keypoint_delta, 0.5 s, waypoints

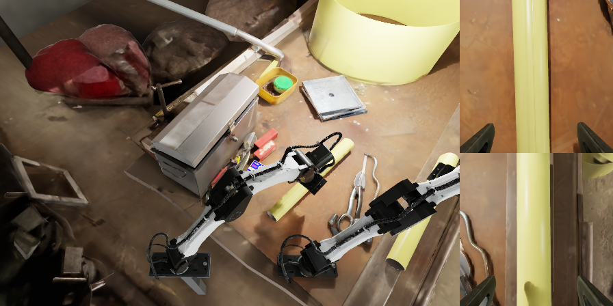R 701 804 406, 31 89 35, 74 1 -67, 84. L 276 900 483, 32 90 28, 66 0 -75, 83. Camera 997, -2 83 56, 100 3 0

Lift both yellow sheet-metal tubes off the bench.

R523546531499499501500499502 L528542528502501499495500504
